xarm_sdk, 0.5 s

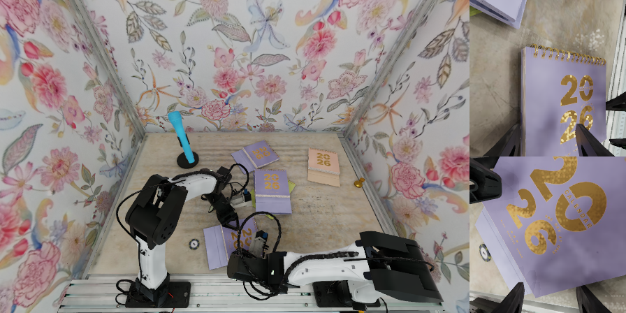R 99 44 33, 39 38 -84, -34 -79 -51, 52. L 228 56 35, -37 -50 -78, -82 -22 53, 54. Camera -61 60 798, 64 0 -77, 0 -100 0
right.set_servo_cartesian([99.4, 43.5, 33.2, -148.5, -10.1, -29.3])
right.set_gripper_position(474)
left.set_servo_cartesian([227.5, 55.9, 35.5, 145.9, -19.0, -62.5])
left.set_gripper_position(499)

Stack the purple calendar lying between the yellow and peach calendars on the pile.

right.set_servo_cartesian([157.9, 70.2, 62.1, -142.2, -10.0, -35.2])
right.set_gripper_position(470)
left.set_servo_cartesian([226.8, 83.4, 49.7, 139.9, -15.0, -47.7])
left.set_gripper_position(492)
